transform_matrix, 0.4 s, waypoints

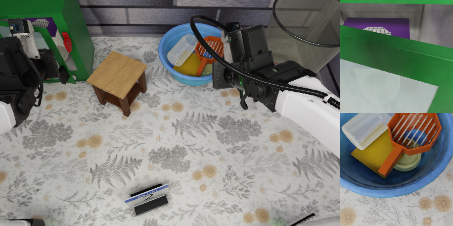R 416 -154 203, 70 11 -70, 16 -99 0, 0. L 467 333 209, 92 11 -37, 12 -99 0, 0. Camera -3 -2 709, 49 -2 -87, 0 -100 2
right matrix: 0.696 0.157 0.700 0.416 0.108 -0.988 0.114 -0.154 0.710 -0.003 -0.705 0.203; gripper: 0.000
left matrix: 0.370 0.118 0.921 0.467 0.041 -0.993 0.111 0.333 0.928 -0.003 -0.373 0.209; gripper: 0.000

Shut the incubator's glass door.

right matrix: 0.697 0.157 0.700 0.415 0.108 -0.988 0.114 -0.153 0.709 -0.004 -0.705 0.203
left matrix: 0.327 0.108 0.939 0.483 0.037 -0.994 0.102 0.327 0.944 0.001 -0.329 0.221
